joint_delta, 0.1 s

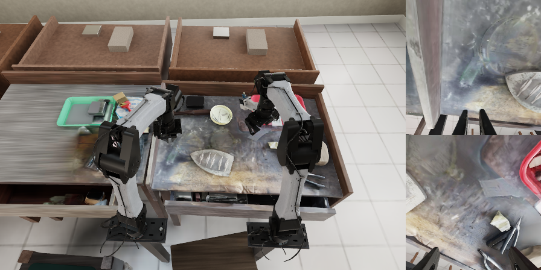R joints 8 114 104 -80 1 -32, 377 -198 142, -1 -1 -100, 65 -76 0, 78. L joints -17 104 85 -71 0 -26, 321 157 119, 0 0 -100, 17 -99 0, 15. Camera -194 4 917, 56 2 -83, 4 -100 0

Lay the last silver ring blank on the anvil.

R500500500500500500499 L545499535471503501501
